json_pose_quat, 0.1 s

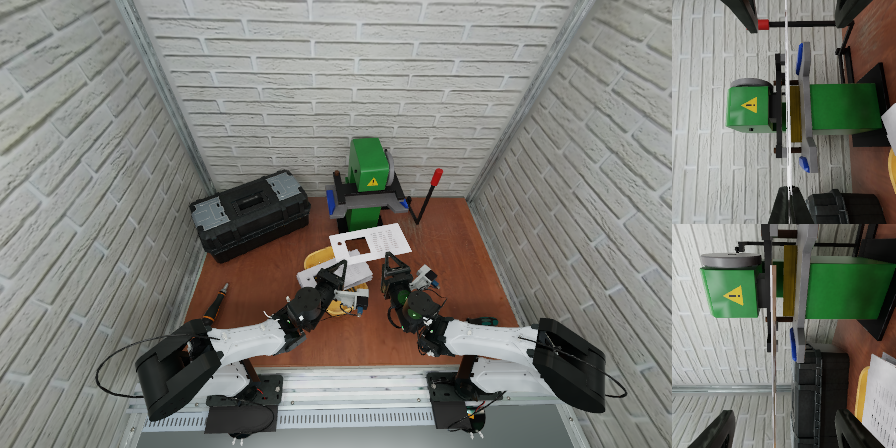R 288 -92 221, 98 21 -3, -2 -3 -100, 61. L 275 36 230, 85 -52 0, 0 1 -100, 2. Camera -105 83 900, 62 -3 -79, -2 -100 3
{"right": {"position": [0.288, -0.092, 0.221], "rotation": [0.536, -0.564, 0.445, -0.444], "gripper": 0.061}, "left": {"position": [0.275, 0.036, 0.230], "rotation": [0.346, -0.344, 0.619, -0.615], "gripper": 0.002}}

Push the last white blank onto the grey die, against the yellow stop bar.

{"right": {"position": [0.302, -0.082, 0.230], "rotation": [0.556, -0.552, 0.445, -0.434], "gripper": 0.062}, "left": {"rotation": [0.345, -0.344, 0.619, -0.616], "gripper": 0.000}}
